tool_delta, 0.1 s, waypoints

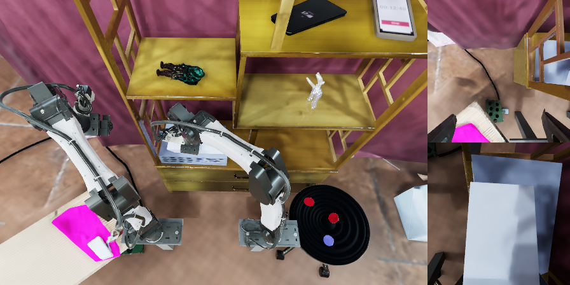R -98 820 460, -19 93 30, 11 -28 95, 51. L -389 672 444, 1 87 49, 100 0 -3, 92. Camera 983, -1 87 49, 100 1 0

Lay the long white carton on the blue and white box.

R523556526497506496499 L500500500500500500500
